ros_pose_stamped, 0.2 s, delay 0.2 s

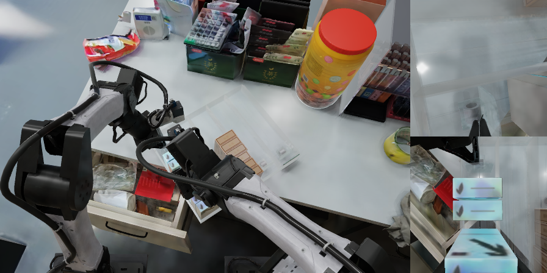R 227 -4 127, 38 26 -89, 55 -83 -1, 53. L 333 81 44, -7 -45 -89, -86 -42 28, 0. Camera -21 -42 860, 42 1 -91, 2 -100 0
right_pose: {position: {x: 0.2272, y: -0.0037, z: 0.1269}, orientation: {x: -0.930, y: -0.280, z: -0.225, w: 0.072}}
right_gripper: {position: 0.0532}
left_pose: {position: {x: 0.3332, y: 0.0813, z: 0.0439}, orientation: {x: 0.837, y: -0.493, z: 0.086, w: 0.219}}
left_gripper: {position: 0.0000}

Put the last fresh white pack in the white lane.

right_pose: {position: {x: 0.2273, y: -0.0033, z: 0.1180}, orientation: {x: -0.934, y: -0.283, z: -0.209, w: 0.064}}
right_gripper: {position: 0.0425}
left_pose: {position: {x: 0.3289, y: 0.0962, z: 0.0185}, orientation: {x: 0.844, y: -0.500, z: 0.050, w: 0.190}}
